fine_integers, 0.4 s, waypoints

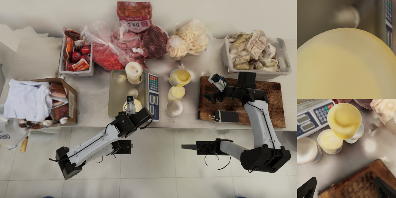R 314 -240 208, 42 56 -72, 81 -59 1, 94. L 182 181 163, 49 6 -87, 11 -99 -1, 94. Camera 16 89 954, 30 1 -95, 1 -100 -1
31415,-24005,20806,-23515,-12075,-9582,9427,18200,18082,16304,-29999,-1585,-7998,9357

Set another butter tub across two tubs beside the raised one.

29758,-23837,20436,-23209,-12058,-9373,9460,18197,18095,16305,-29983,-1581,-8000,7838
